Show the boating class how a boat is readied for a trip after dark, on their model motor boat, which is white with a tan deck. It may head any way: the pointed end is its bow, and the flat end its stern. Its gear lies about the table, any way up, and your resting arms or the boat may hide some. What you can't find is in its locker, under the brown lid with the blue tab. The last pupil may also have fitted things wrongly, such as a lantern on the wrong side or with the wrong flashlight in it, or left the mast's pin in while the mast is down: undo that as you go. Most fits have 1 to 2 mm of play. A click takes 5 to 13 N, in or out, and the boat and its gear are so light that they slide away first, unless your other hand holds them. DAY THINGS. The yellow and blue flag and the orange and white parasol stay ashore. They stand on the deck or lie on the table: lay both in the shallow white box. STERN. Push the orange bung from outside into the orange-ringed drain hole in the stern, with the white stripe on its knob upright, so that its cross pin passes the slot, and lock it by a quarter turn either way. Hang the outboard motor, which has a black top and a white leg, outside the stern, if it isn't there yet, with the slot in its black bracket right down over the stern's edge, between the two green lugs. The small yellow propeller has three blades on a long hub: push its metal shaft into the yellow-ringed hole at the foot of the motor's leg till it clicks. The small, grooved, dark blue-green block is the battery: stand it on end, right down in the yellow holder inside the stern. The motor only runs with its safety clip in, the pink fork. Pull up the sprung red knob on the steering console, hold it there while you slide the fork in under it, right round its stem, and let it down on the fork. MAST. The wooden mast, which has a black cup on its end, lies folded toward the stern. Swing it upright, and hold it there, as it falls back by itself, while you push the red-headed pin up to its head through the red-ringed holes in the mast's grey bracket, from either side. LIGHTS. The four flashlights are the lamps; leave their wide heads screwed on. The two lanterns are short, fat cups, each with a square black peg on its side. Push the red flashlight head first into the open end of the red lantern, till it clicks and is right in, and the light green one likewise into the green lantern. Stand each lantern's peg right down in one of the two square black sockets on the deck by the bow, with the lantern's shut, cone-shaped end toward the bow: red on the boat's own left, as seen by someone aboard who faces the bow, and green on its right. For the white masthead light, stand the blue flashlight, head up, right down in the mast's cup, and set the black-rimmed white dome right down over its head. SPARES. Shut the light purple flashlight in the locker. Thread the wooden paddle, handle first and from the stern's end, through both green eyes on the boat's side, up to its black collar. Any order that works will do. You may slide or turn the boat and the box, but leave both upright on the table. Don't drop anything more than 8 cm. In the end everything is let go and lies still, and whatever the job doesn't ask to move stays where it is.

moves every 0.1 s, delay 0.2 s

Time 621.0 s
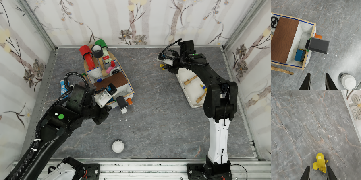C563 R540699389451577541526467591026 L475665307542578545566508425026

R502509502498497496500
R501508503498497496500
R501507500498498497500
R501506498498499498500
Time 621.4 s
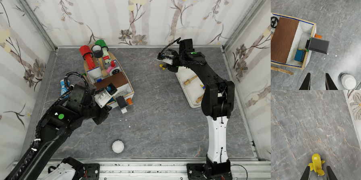C563 R541700391453578541522465591026 L475665307542578545566508425026

R501506495497499499500
R500505495497500499500
R500505495497500499500
R500505495496500499500
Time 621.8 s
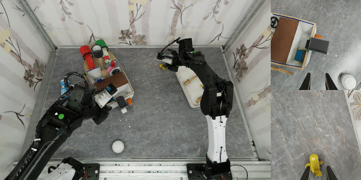C563 R541701392454578541520464591026 L475665307542578545566508425026

R500505495497500500500
R500504497
R499502499
R499502499
